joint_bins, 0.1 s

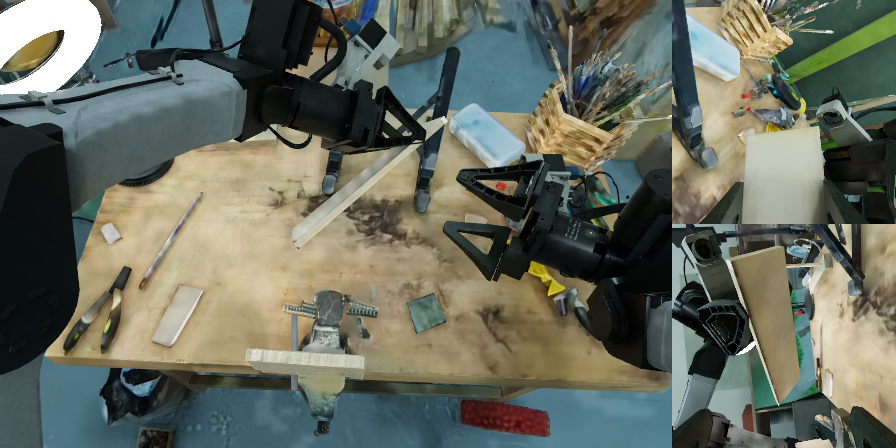R joints -9 83 20 45 -67 77, 307 -162 158, 51 85 -12, -11 -7 -99, 91. L joints -29 125 96 -14 56 -21, 404 -110 162, -4 -92 -38, -53 -30 79, 50. Camera 54 -4 570, 49 -4 -87, -4 -100 2

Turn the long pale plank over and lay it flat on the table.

132 132 129 138 130 133 254 129 129 118 158 134 100 109
